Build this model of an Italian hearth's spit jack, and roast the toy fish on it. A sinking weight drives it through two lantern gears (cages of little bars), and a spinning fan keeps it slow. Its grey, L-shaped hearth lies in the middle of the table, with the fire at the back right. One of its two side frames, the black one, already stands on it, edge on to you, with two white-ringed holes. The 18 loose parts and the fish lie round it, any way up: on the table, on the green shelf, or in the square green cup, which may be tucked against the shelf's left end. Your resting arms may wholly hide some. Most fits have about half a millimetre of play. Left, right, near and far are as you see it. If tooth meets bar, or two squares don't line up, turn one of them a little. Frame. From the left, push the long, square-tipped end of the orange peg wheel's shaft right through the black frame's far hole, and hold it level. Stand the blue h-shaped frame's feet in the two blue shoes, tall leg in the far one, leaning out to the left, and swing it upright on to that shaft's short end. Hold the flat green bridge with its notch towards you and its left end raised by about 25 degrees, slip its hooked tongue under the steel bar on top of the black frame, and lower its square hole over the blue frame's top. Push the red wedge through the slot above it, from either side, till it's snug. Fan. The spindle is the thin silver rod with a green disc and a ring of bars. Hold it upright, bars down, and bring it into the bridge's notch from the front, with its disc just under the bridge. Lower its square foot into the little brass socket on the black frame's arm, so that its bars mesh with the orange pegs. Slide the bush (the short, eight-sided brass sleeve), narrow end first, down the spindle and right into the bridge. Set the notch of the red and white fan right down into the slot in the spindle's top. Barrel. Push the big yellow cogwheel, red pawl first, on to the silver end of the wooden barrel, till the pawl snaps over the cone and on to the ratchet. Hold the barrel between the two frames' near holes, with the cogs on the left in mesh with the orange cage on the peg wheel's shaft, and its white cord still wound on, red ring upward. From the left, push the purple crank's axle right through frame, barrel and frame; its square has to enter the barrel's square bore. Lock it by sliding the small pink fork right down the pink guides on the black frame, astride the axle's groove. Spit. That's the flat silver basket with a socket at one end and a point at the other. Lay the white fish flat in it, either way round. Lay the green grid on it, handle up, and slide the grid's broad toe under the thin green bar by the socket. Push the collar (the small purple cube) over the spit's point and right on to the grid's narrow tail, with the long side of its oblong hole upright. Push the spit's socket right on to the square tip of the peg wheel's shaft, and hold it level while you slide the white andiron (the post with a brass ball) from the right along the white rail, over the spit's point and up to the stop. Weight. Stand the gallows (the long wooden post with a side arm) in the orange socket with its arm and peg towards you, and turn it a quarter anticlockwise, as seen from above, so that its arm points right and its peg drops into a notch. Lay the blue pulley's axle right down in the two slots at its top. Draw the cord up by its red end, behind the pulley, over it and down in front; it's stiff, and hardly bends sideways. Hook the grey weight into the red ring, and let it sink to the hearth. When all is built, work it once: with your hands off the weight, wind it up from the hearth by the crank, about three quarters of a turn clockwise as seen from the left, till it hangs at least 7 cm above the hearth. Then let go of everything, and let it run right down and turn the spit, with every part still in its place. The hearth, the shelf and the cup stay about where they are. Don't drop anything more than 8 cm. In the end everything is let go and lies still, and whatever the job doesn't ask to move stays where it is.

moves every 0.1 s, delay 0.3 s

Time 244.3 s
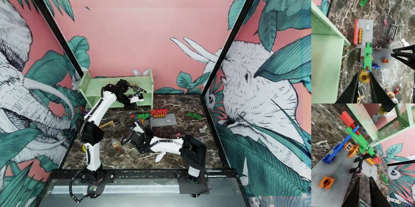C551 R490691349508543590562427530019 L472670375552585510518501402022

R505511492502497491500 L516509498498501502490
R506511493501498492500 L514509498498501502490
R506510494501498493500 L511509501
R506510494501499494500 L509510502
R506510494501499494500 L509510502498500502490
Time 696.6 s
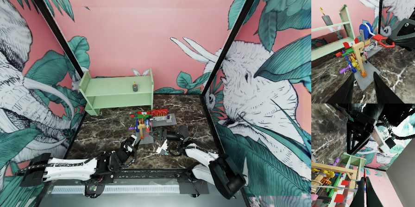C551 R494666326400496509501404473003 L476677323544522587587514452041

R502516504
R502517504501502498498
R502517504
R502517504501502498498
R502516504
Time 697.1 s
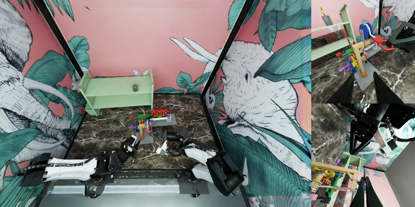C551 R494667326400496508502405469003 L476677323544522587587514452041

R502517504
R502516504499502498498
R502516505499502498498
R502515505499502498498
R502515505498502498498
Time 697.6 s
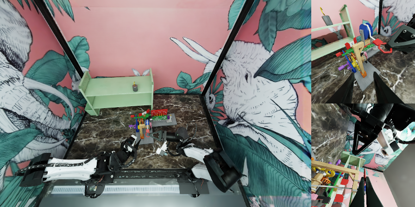C551 R494669326400495508502406465003 L476677323544522587587514452041

R502515505498501497498
R502515505498501497498
R502515505498502498498
R502515504498502498498
R502515504498502498498
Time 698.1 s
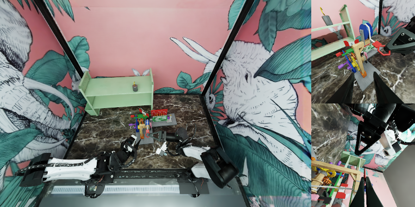C551 R494671326400495508502407464003 L476677323544522587587514452041

R503515505498502498498
R503515505498502498498
R503515505498502498498
R503515505498502497498
R503515505498502497498
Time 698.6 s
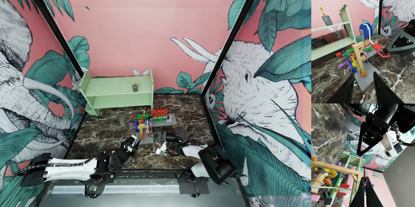C551 R493672326400494507503407463003 L476677323544522587587514452041

R503514505498502497498
R503513506498502498498
R503512506498503498498
R503511505498503498498
R503510505497503498498
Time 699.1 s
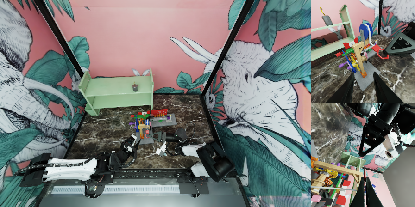C551 R493674326400494506503407462003 L476677323544522587587514452041

R502509505497503498498
R502508505498502498498
R501506503498502499498
R501505502
R500504501
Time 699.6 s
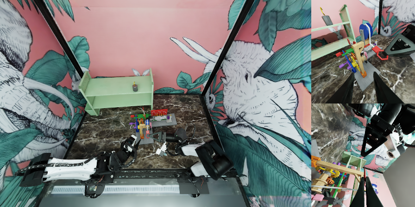C551 R494675327400495507502407462003 L476677323544522587587514452041

R500502501
hold
hold
hold
R500498501
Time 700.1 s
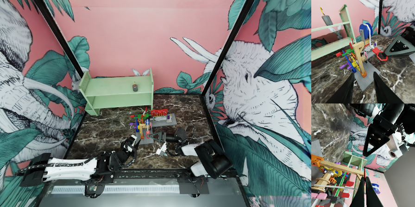C551 R494677327400496508501407463003 L476677323544522587587514452041

R500498501
R500497501
R500497500
R500497501
R500497501
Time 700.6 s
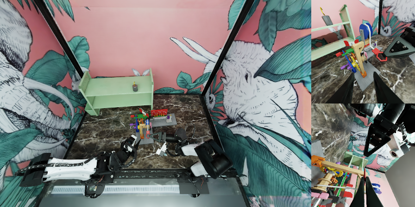C551 R494677327400497508500406465003 L476677323544522587587514452041

R500497500
R499497500
R500497500
R500498500
R500498500
R500498500
R500498500
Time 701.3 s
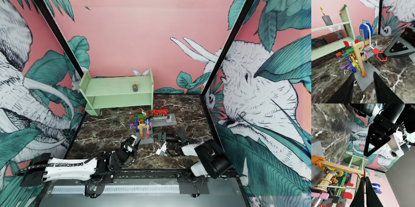C551 R494677327400497509500406465003 L476677323544522587587514452041

R500498500
R500498500
R500498500
R500498500
R500500499500500499498 L494487504499499500500
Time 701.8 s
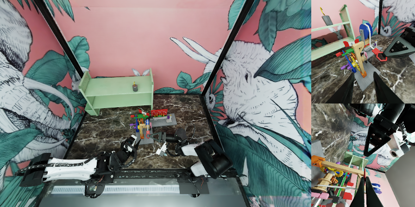C551 R494677327400497509500406465003 L476677323544522587587514452041

R500503498498501498498 L488473507498497499500
R500505498497501498498 L486466508498496498500
R500505498498501498520 L486466514498496498504
R500505499498501498520 L485477520496497502500
R500504498499500498515 L485480525496497503500
R500502497 L492487515496500503500
R507500496 L496486516497502502500
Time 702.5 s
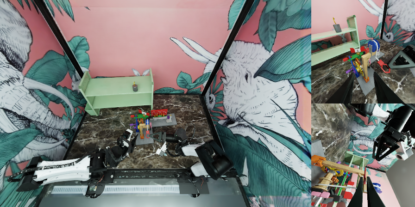C551 R494678328401498510499406466014 L471665327540520589590509457043

R514499496 L497487521497502502500
R520499495 L494481531498500501500
R515500495 L499485521
R512502496498497500500 L502486521499503500505
R511503498495497499500 L503486525499503500505
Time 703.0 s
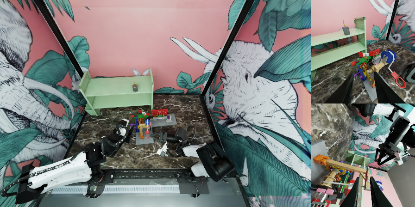C551 R498678328401499513497405468021 L465656340533523592593507465044

R515504502492498499500 L500482535499501500500
R510503499493497499500 L501485525
R509503501491497500500 L504485524500503499500
R509503503488498500500 L504485527500502498500
R512504508485499500500 L502482537
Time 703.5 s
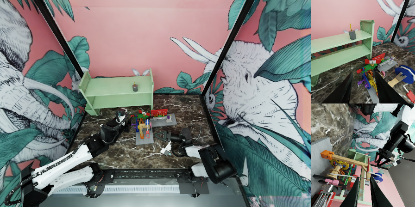C551 R503679330401500514496404471021 L462652351530525592595506468048

R507504506487498499500 L503485527
R507503507487498500500 L505485527502502498506
R508502508486498500500 L506483531502501497506
R512503511484499500500 L504480541503500496500
R508502507487498500500 L503482530503500496500
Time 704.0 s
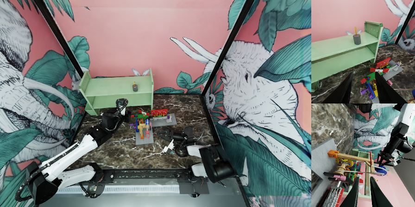C551 R507681332401502516496402483021 L461649363527527592595504470049

R508503506486498501500 L505483529504500496500
R510504506484498501500 L507483532504500496500
R512503508483499501500 L506482540505499496500
R509501506486499501500 L504486533504499496500
R504501501490497501500 L505488526504500496505
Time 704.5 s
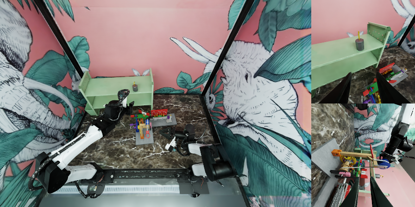C551 R511682336402504518496400497021 L461646376525528593596503473053

R501501498493497501500 L507487522505500496505
R500499499496497501500 L507487523505500496500
R500499499497497501500 L506489521504499496500
R500499499497497501500 L504489517504499496500
R500499499498497501500 L504488514504499496500
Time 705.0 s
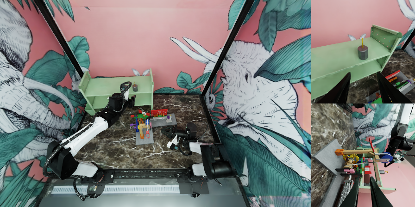C551 R514683339402505519496400508021 L462646388523527593597501476058

R499498500 L503488512504500496500
R499498500 L503488512504500496500
R500498500 L503490513504499496500
L504490513504499497500
L504490510504500497500
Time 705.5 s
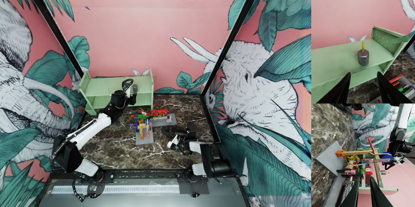C551 R514683338402505517497401511021 L463646393521527594597501478058

L502489506504500497500
L502489504504500497500
L501489503504500497500
L502489503504500497500
L502489503504501497500
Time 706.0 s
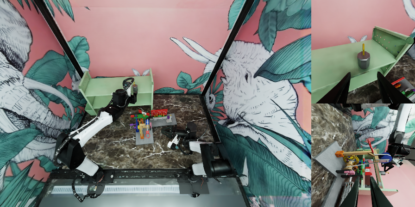C551 R514682338401505516497401511021 L464646396521526594598500478058

L501491503503501497500
L501493502
L501497501
hold
L501502500
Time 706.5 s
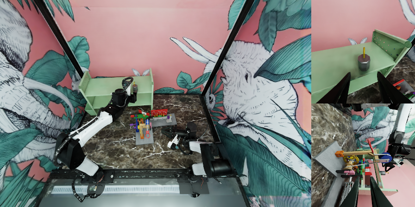C551 R514682338401505516497401510021 L463644396521523595598499478058

L501502500
hold
hold
hold
hold
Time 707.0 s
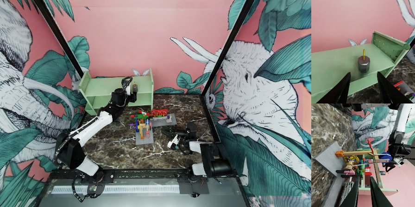C551 R514682338401505516497401510021 L464643397522522595597498478058

L502504508
L505507516499501501500
L504508516
L503508516
L503505514
L504500514
L503500510
L502500509
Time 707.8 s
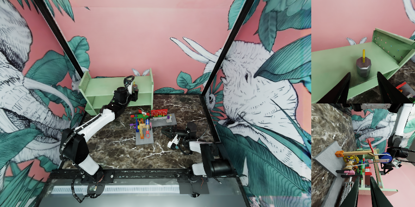C551 R514682338401505516497401510021 L465646402523524594597498477058

L501499508
L501499509
L501500509
L501501510
L501500508
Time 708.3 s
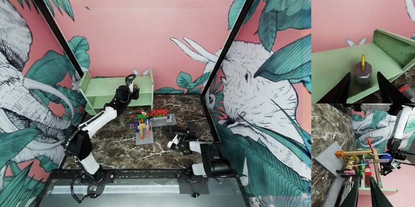C551 R514682338401505516497401510021 L467647406523524594597498477058

L500499505
L500498502
L500497501
L500497501
L500498501
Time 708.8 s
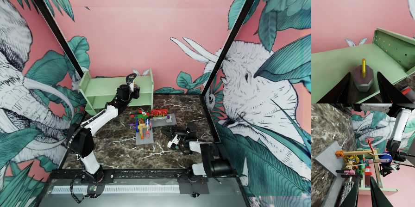C551 R514682338401505517497401510021 L467648409523524594597498477058

hold
hold
hold
hold
L500501500500500501460
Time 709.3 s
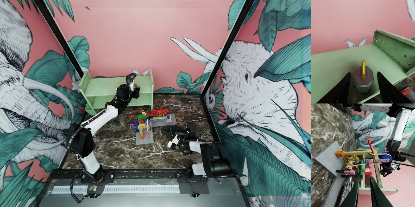C551 R514682338401505517497401510021 L467647409523523594597498477058

L499500500500500501460
L499500500500500500461
L500500500500500500466
L500500500500500500465
L500500500500500500465
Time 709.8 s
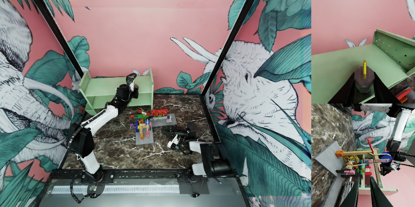C551 R514682338401505517497401510021 L467647409523523594597499477036

L498488496502500499490
L496476491504500498490
L496467487503500499490
L497458483501500499490
L497458483
L498459484504500498490
L497459487507500496490
L497459488508500496490
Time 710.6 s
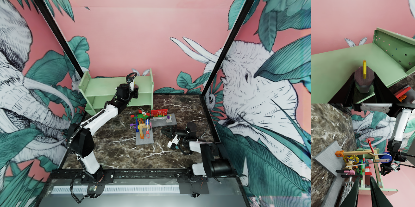C551 R514682338401505517497401510021 L467647409523528593597500477036

L497459489508500496490
L497459489508500496490
L498459490509500495490
L500461494510500495490
L501469497509500496490
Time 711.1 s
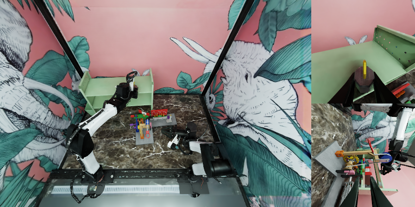C551 R514682338401505517497401510021 L466647407522531592597500477036

L501481501506500497490
L500493503503499498490
L500501503
L500503503
L501503503
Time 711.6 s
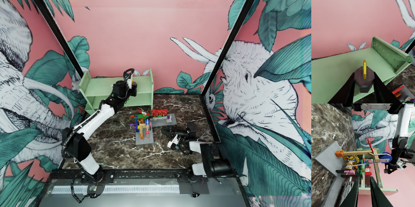C551 R514682338401505517497401510021 L466637405524523594597499476036

L501504502
L501505502
L501505502
L501505502
L501505502
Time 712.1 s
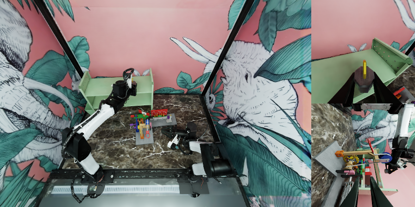C551 R514682338401505517497401510021 L466636405523522595597499477036

L501505502
L501505502
L501505502
L501505501
L501503501
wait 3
L496503485498500499490
L493505471496499499490
L489508458494499498490
L487505448493499498490
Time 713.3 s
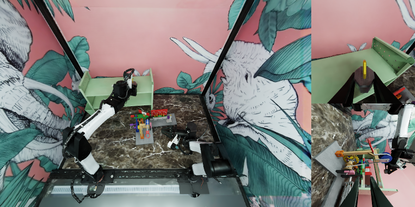C551 R514682338401505517497401510021 L466637405523523595597498477036

L486502445494498498490
L485505447494497498490
L487514448492497499490
L488523450490496501490
L489528451489496502490
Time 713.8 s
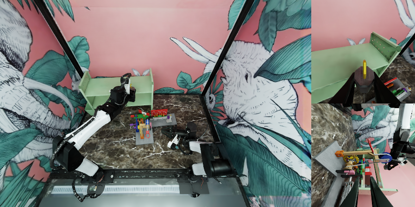C551 R514682338401505517497401510021 L464637389524526594597493477036

L490530451489496503490
L490530451490495503490
L490530452491495503490
L491532453491494504490
L491534454491493505490
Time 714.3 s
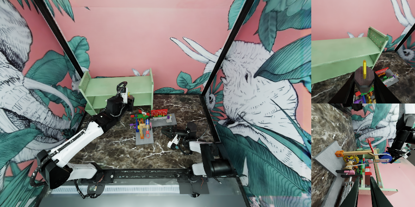C551 R514682338401505517497401510021 L464640373524531592597490478036

L490535456491493506490
L490538457492492507490
L489539458493491508490
L490540459493491508490
L490541461494490509490
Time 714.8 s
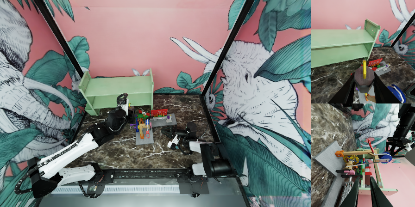C551 R514682338401505517497401510021 L468645355524536590597487479036

L489542463496490510490
L488542465497489511490
L488543467499489512490
L490543469500488513490
L488544475501488515490
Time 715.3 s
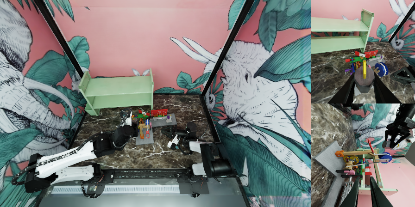C551 R514682338401505517497401510021 L475654336525540588597484480036

L489546477503489516490
L489543479506489516490
L489540481509489516490
L491541485512491517490
L491537491515491516490
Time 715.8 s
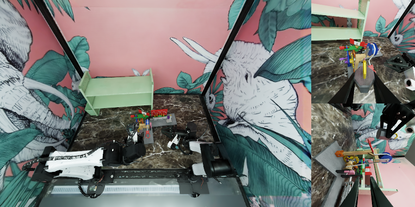C551 R514682338401505517497401510021 L482663324523542588597482483036

L490531496516492515490
L487524500516493515490
L485520504517494515490
L483516507518495515490
L482515509518496516490
